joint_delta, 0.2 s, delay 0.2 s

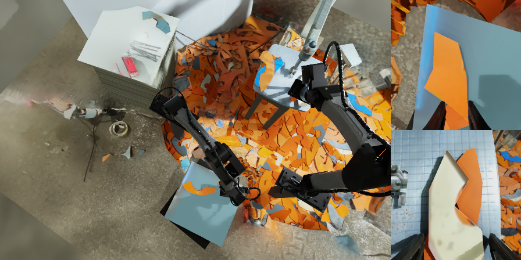R joints 41 89 64 -40 19 33, 309 -112 545, 52 3 -85, 7 -100 1, 77. L joints -109 175 95 -5 -5 -41, -120 -74 89, 6 -10 -99, -93 -37 -2, 29. Camera -266 35 1420, 24 15 -96, 53 -85 0

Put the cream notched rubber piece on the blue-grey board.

R500500500500499501443 L501498497511501495517
